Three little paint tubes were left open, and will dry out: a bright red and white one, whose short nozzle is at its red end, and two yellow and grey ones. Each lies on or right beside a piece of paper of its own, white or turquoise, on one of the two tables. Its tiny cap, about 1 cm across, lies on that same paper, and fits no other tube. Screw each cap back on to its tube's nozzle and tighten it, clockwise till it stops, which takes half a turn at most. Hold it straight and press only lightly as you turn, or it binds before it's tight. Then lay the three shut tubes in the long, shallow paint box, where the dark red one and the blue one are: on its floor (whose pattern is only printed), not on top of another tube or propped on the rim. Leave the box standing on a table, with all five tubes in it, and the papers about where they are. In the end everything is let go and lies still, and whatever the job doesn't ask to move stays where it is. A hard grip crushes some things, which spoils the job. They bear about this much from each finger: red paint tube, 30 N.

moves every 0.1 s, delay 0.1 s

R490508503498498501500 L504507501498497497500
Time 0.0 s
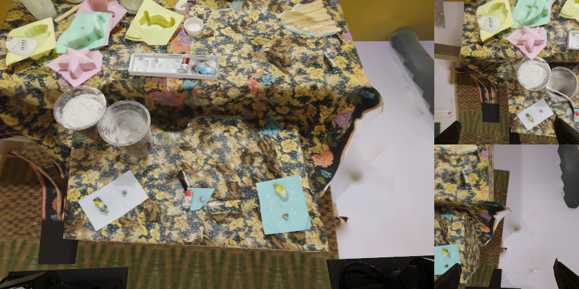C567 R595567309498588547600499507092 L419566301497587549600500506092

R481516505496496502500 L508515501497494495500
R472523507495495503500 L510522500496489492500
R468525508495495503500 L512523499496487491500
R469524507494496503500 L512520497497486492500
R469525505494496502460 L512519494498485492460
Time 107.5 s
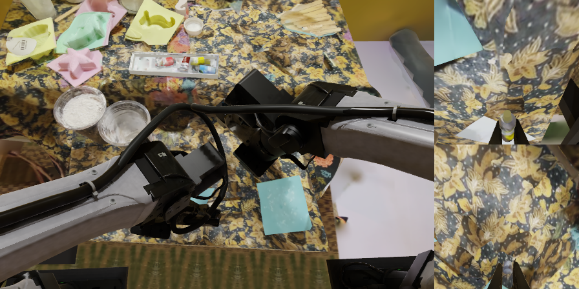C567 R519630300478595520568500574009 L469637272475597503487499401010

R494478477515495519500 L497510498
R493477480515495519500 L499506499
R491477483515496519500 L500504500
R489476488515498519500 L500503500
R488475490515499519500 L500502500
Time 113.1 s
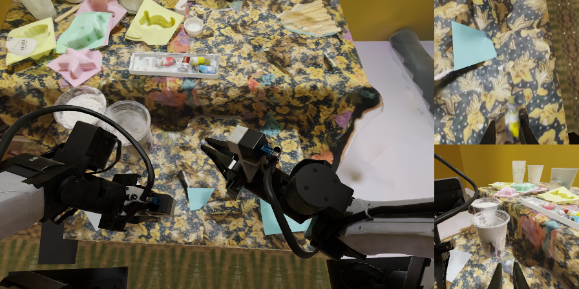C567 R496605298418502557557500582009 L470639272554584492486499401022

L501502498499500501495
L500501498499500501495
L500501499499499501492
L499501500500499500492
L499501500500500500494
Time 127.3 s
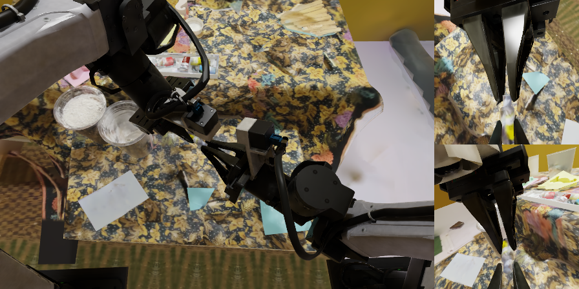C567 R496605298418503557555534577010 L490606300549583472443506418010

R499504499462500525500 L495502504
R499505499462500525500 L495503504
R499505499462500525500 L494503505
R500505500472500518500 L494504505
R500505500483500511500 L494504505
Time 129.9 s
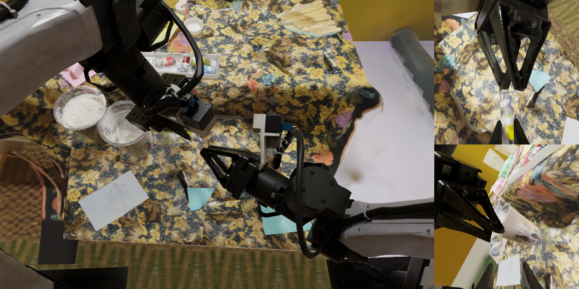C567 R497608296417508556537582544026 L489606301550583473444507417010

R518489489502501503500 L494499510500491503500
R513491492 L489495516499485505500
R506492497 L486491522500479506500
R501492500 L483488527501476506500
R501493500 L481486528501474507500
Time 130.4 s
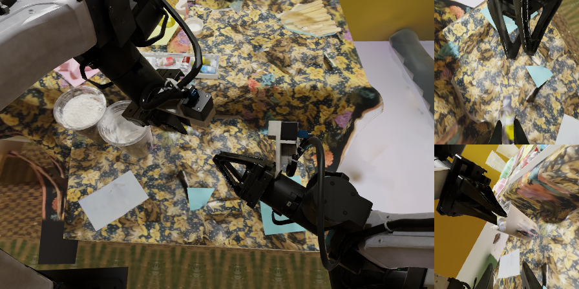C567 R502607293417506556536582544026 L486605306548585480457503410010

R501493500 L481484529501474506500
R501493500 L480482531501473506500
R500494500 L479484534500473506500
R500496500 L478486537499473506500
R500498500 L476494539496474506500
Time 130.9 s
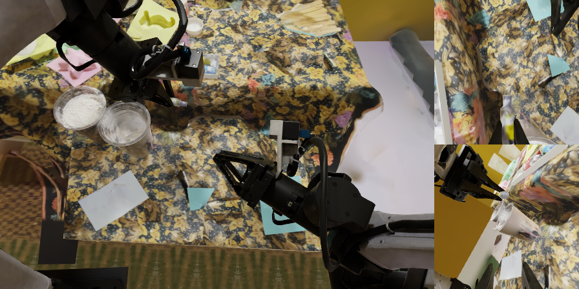C567 R502606293418505556535582545026 L479598318546589497486504401010

L474500539494474506500
L479503530495480505500
L479502528497482505500
L480501526497483504500
L479501526497483504500
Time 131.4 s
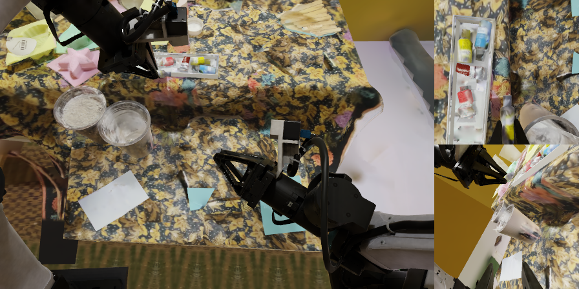C567 R502606293418504557535582545026 L471598331540592503510499400010

L482503520497486503500
L484502516498488503500
L486501513499489503500
L486500512499490502500
L487501511499491502500
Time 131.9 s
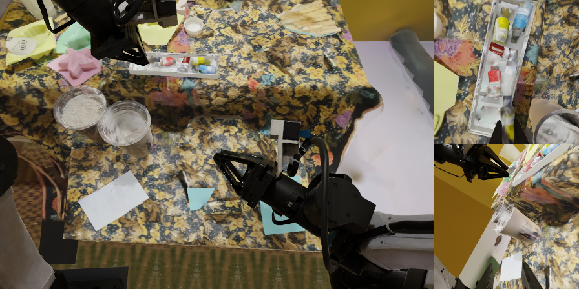C567 R502606293418504557535582545026 L466598337536593507523499403010

L488502510498491502500
L489502509498492502500
L489502509499492501500
L488502509499492501500
L490502508499493501500
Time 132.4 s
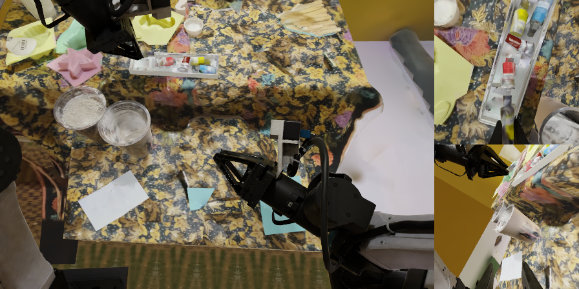C567 R502606293418504557535582545026 L463597339535593509530498405010

L493502506499495501500
L495503504499496501500
L496502503499497501500
L496502503499497501500
L496502503
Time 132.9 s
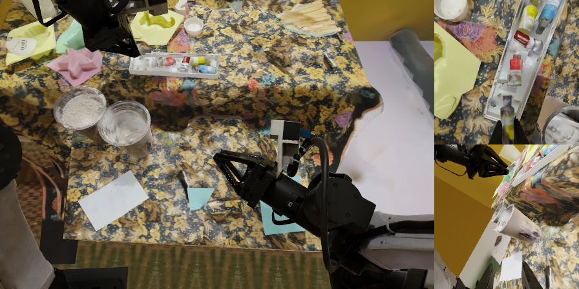C567 R502606293418504557535582545026 L462597340534594510532499405010

L496503502
L497502501
hold
hold
hold
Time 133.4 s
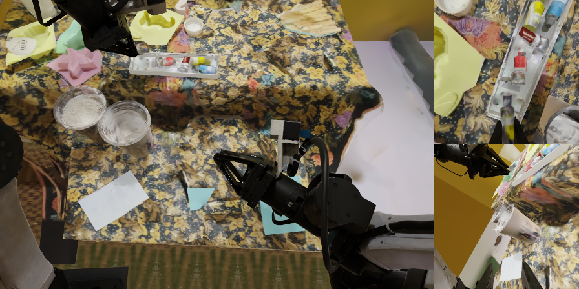C567 R502606293418504557535582545026 L461598341533594510534498406010

hold
L501504501503497493500
L502508502505494486500
L502514494504493483500
L503508489505493482500
L505506488502496488500
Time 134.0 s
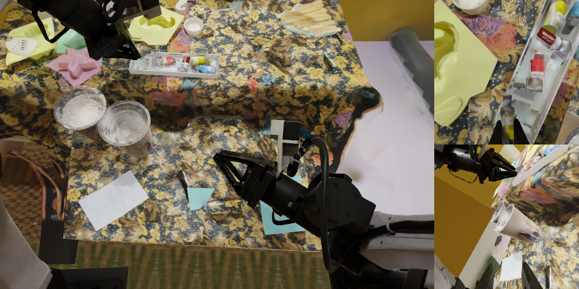C567 R502606293418504557535582545026 L461604344544587521541502409010

L504507488498498493500
L504508488497500496500
L504509488497500498500
L504509489496500498500
L504509489496500499500
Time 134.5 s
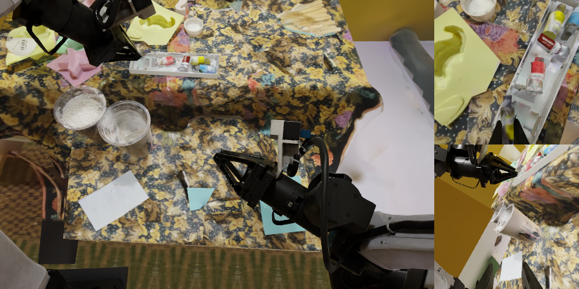C567 R502606293418504557535582545026 L461604344548584524543502410010

L504509489496501499514
L503509489496501499510
L502509489496501500500
L501509491497500501500
L500508492497500501500
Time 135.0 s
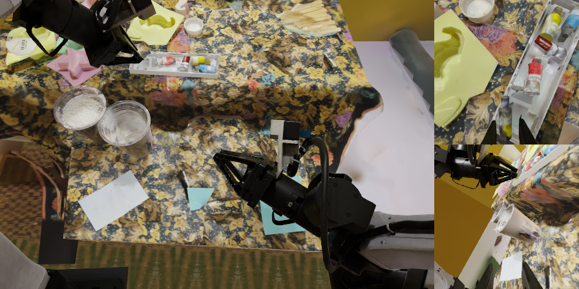C567 R502606293418504557535582545026 L461604343549584524543501410020

L499508492496500501500
L499508493496500501500
L499508493496500501500
L499508493496500501500
L499500492498500501500
L499492491501500500500
L499484491503500500500
L500477490505500500500
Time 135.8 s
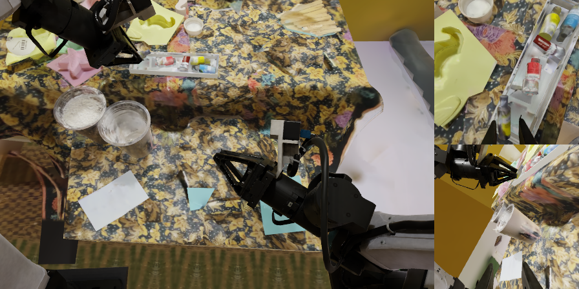C567 R502606293418504557535582545026 L461604342549584524543501410020

L498471493504500500500
L496466494504500500500
L492461498502501500500
L488455503501501500500
L490465509503501500500
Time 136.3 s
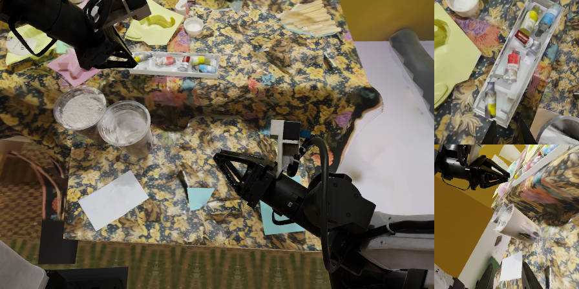C567 R502606293418504557535582545026 L459595336548586518544495410020

L495484512505502500500
L500496507503503499500
L501495505503503499500
L501492505504502499500
L501492505504502499500
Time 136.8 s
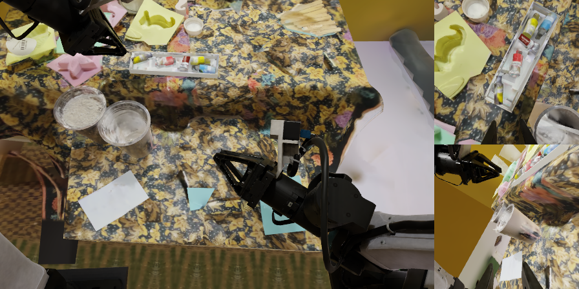C567 R502606293418504557535582545026 L458593338548586519544496410020

L501493504503502499500
L501495503503501499500
L501498502
hold
hold
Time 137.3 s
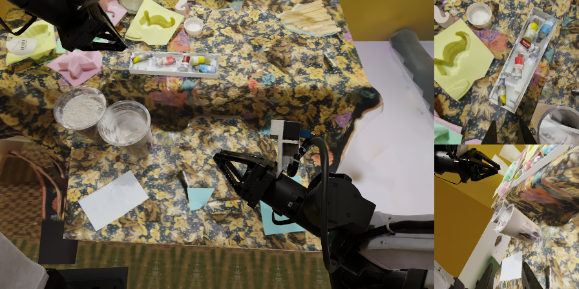C567 R502606293418504557535582545026 L458591339549585521542498410020

hold
hold
hold
hold
hold
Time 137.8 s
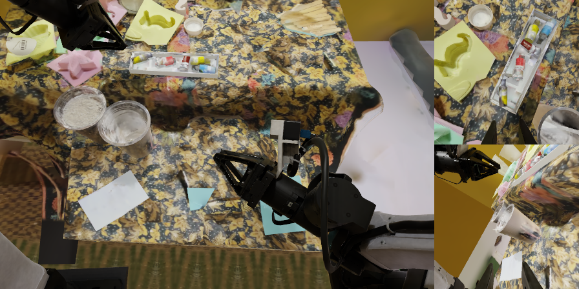C567 R502606293418504557535582545026 L458591340549585521542498409020

hold
hold
hold
hold
hold
